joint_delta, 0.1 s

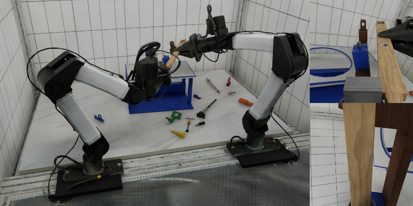R joints 20 71 61 -12 -35 69, 328 -86 300, 52 79 -31, -6 -34 -94, 12. L joints -70 68 32 36 -43 -15, 224 9 266, 88 -47 -1, -45 -85 26, 24. Camera -759 259 685, 85 -19 -49, -22 -98 0

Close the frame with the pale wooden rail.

R508529529531492503488 L497500500500521500476
